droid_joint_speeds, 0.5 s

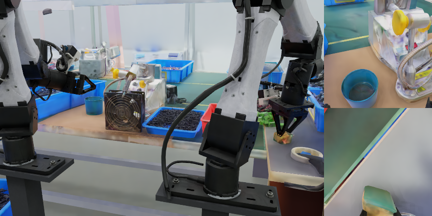R joints -29 107 70 -51 -7 -68, 306 -372 29, 10 9 -99, 64 -77 -1, 22. L joints 24 78 21 31 42 17, 347 263 114, 89 -33 -32, -34 -94 1, 92. Camera -499 -256 313, 92 26 -28, 27 -96 0

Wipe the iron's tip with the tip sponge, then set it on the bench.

[0.00, -0.01, 0.02, -0.02, 0.01, 0.00, 0.44, 0.00, 0.00, 0.00, 0.00, 0.00, 0.00, 0.00]
